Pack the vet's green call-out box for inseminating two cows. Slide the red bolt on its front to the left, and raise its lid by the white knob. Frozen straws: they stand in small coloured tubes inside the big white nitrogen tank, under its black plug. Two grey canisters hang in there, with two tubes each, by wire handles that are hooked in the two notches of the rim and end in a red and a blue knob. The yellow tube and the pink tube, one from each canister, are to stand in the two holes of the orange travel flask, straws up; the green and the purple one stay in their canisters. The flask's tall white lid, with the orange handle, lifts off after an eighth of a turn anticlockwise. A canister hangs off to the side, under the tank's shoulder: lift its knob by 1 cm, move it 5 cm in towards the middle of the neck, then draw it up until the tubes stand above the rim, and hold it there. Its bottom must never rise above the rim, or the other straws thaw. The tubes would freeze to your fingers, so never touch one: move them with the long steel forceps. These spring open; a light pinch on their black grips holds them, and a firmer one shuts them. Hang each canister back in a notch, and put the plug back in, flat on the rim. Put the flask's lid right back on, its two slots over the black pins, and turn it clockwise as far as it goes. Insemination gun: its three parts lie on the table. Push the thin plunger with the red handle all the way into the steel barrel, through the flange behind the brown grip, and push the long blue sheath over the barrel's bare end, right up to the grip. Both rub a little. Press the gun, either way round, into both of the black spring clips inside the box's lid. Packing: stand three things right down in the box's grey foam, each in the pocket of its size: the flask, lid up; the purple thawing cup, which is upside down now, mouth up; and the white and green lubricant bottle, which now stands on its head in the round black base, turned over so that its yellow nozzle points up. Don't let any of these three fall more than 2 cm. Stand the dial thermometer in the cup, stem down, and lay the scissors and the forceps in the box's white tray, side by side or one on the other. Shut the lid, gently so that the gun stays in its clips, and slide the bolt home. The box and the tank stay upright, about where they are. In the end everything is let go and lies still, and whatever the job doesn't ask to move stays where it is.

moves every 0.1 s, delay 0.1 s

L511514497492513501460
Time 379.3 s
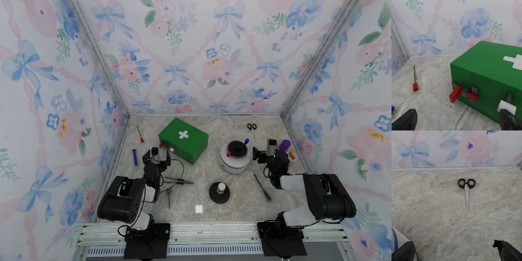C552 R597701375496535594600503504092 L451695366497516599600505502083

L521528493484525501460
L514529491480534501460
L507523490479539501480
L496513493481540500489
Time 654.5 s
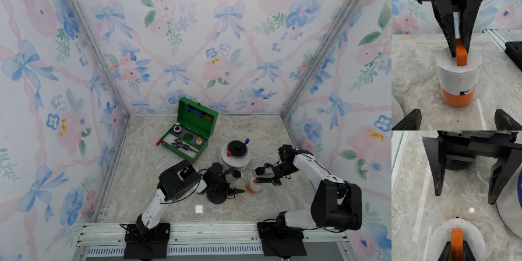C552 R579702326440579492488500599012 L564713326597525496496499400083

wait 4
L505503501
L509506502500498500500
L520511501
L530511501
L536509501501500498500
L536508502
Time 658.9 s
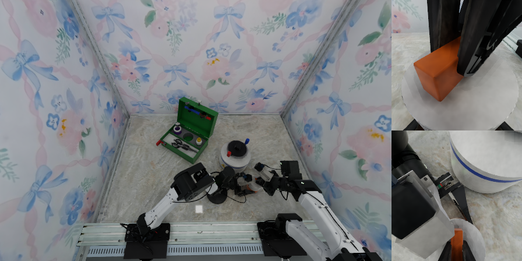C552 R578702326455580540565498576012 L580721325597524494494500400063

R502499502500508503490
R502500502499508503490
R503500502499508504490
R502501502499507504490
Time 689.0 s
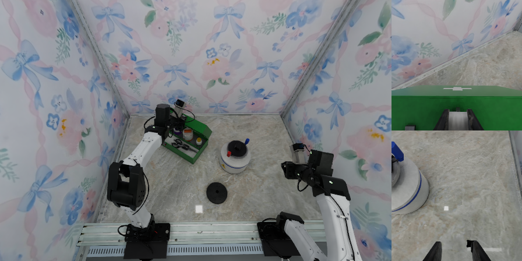C552 R606674334499576565600501501034 L485666396550545574583500445020

L479521468502502501500
L481524471502502501500
L482526473503502501500
L484529477503502501500
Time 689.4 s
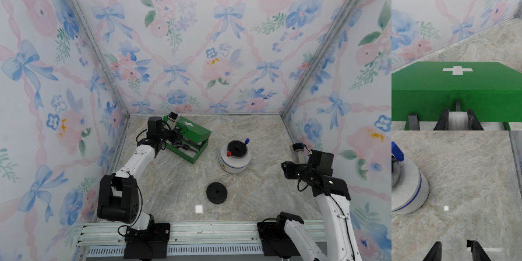C552 R606674334499576565600501501034 L477676384549549573583500445020

L485531480503502501500
L489530485503501501500
L490529488503501500500
L493526491502501500500
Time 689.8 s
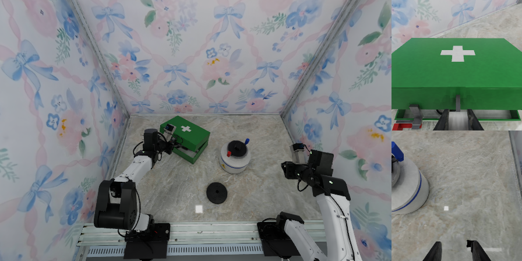C552 R606674334499576565600501501034 L472689377548551571583500445020

L494525493
L495524496501501500500
L495526496
L496527497499502501500
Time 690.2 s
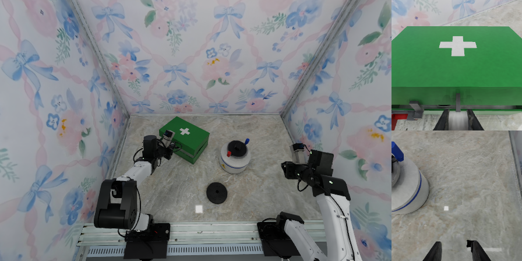C552 R606674334499576565600501501034 L471695374547551572584500445020

L497527497
L497525498498501501500
L498522498498501501500
L499517499
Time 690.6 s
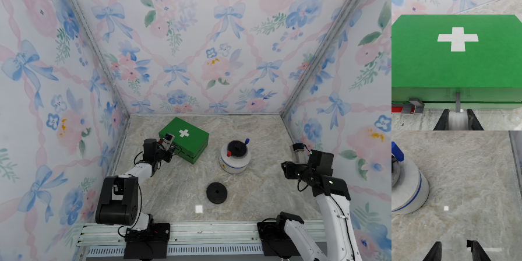C552 R606674334499576565600501501034 L470700373547552571584500445020

L499514500
L499513500
L499512500
L499512500
L499512500
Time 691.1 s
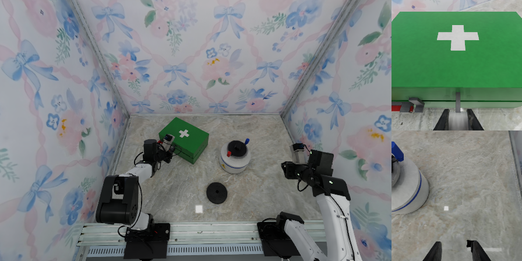C552 R606674334499576565600501501034 L470701373547553571584500445020

L500510500
L500503501
L500502501
hold
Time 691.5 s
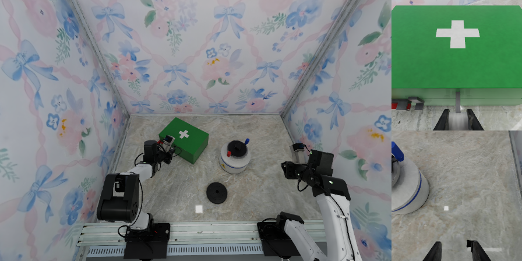C552 R606674334499576565600501501034 L470703373547553570583500445020

hold
hold
hold
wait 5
L500501501500500500523
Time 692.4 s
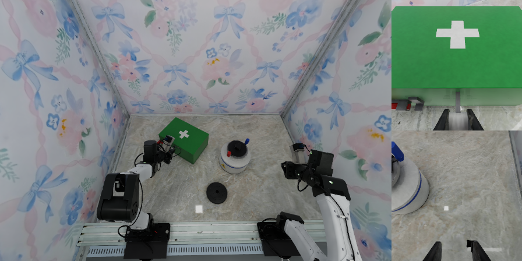C552 R606674334499576565600501501034 L470703373547553571583500445020

L500501501500500500523
L500504495497501500515
L500507488493501500500
L496502475492503500500
